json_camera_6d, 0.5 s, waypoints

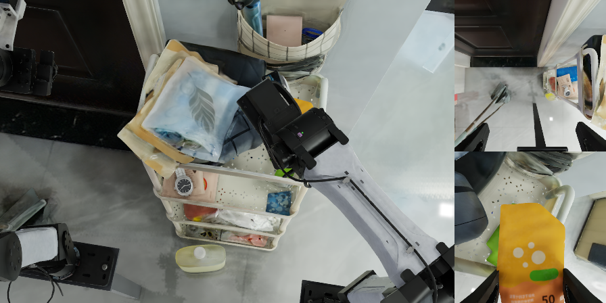R 132 -29 933, 23 -13 96, 89 -36 -27, 65. L -329 -136 857, 6 -14 99, 99 15 -4, 94. Camera 1299, 0 -32 -95
{"right": {"position": [0.132, -0.029, 0.933], "rotation": [-0.382, -0.924, -0.030, 0.894, -0.361, -0.265], "gripper": 0.065}, "left": {"position": [-0.329, -0.136, 0.857], "rotation": [0.140, -0.978, -0.153, 0.988, 0.148, -0.043], "gripper": 0.094}}

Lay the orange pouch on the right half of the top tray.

{"right": {"position": [0.128, -0.028, 0.960], "rotation": [-0.382, -0.924, -0.004, 0.898, -0.371, -0.236], "gripper": 0.060}, "left": {"position": [-0.329, -0.136, 0.857], "rotation": [0.140, -0.978, -0.153, 0.988, 0.148, -0.043], "gripper": 0.095}}
